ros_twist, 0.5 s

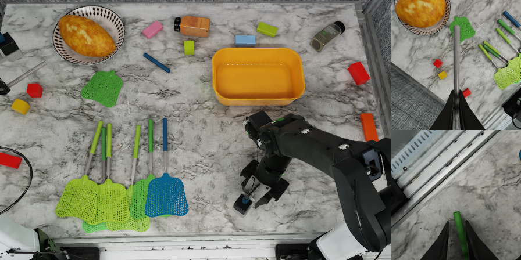R 138 -161 18, -45 23 -86, 64 76 -13, 27. L 362 402 193, 20 -26 -94, -77 -64 1, 8. Camera 6 -4 850, 36 -2 -93, -2 -100 2

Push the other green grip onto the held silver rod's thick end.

right_twist: {linear: {x: -0.001, y: -0.002, z: 0.003}, angular: {x: 0.00, y: 0.01, z: -0.01}}
right_gripper: {position: 0.026}
left_twist: {linear: {x: 0.000, y: 0.000, z: 0.000}, angular: {x: 0.00, y: 0.00, z: 0.00}}
left_gripper: {position: 0.000}
